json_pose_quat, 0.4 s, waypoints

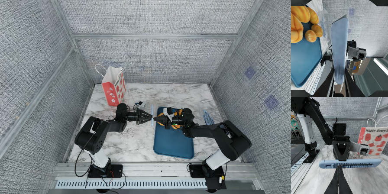R 253 0 191, 7 100 -1, 100 -7 -3, 0. L 264 31 191, -7 -100 0, 2 0 100, 23. Camera -133 60 876, 63 0 -77, 0 -100 0
{"right": {"position": [0.253, 0.000, 0.191], "rotation": [0.487, -0.526, -0.478, -0.508], "gripper": 0.000}, "left": {"position": [0.264, 0.031, 0.191], "rotation": [0.706, 0.707, -0.020, -0.031], "gripper": 0.023}}

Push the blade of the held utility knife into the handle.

{"right": {"position": [0.218, 0.004, 0.191], "rotation": [0.505, -0.508, -0.496, -0.491]}, "left": {"position": [0.272, 0.031, 0.189], "rotation": [0.705, 0.709, -0.004, -0.017], "gripper": 0.000}}
